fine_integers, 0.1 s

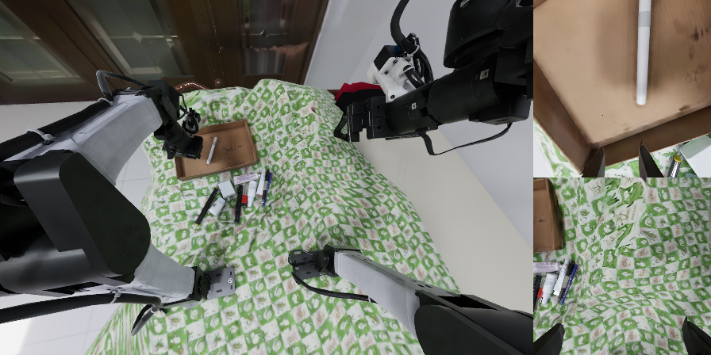R 278 -233 326, 46 1 -89, 0 -100 -1, 92. L 400 192 108, 17 -2 -99, -30 -95 -3, 24. Camera 89 17 568, 39 -13 -91, -15 -99 7
27763,-23339,32574,-30421,-26,-7403,9180,40009,19197,10775,-30871,4727,-2616,2444

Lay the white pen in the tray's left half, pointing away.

27767,-23340,32583,-30419,-23,-7409,9180,42925,16686,10939,-31454,4472,-2787,2564
